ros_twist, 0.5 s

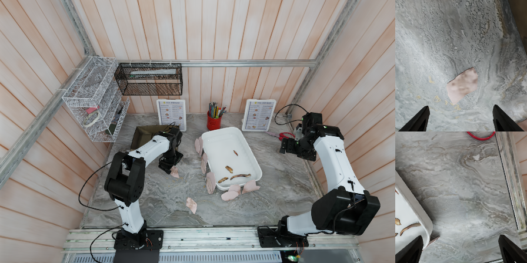R 304 -375 195, 28 -7 -96, -32 -95 -2, 93. L 316 183 57, 0 1 -100, 83 -55 0, 75. Camera -110 52 879, 63 0 -78, -1 -100 -1

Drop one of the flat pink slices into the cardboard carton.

right_twist: {linear: {x: 0.010, y: -0.054, z: 0.009}, angular: {x: -0.03, y: -0.04, z: -0.08}}
right_gripper: {position: 0.094}
left_twist: {linear: {x: 0.001, y: 0.000, z: 0.000}, angular: {x: 0.00, y: 0.00, z: 0.00}}
left_gripper: {position: 0.076}
